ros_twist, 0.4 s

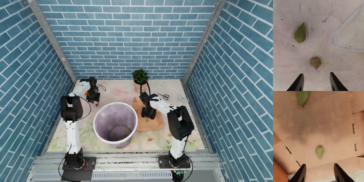R 294 -151 53, 0 0 -100, -25 -97 0, 48. L 449 287 45, 0 0 -100, 3 -100 0, 43. Camera -125 -45 883, 64 -2 -77, -1 -100 2

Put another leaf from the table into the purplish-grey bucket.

right_twist: {linear: {x: 0.012, y: 0.006, z: -0.049}, angular: {x: 0.02, y: -0.06, z: 0.00}}
right_gripper: {position: 0.048}
left_twist: {linear: {x: 0.011, y: 0.000, z: -0.046}, angular: {x: 0.00, y: -0.04, z: -0.02}}
left_gripper: {position: 0.044}
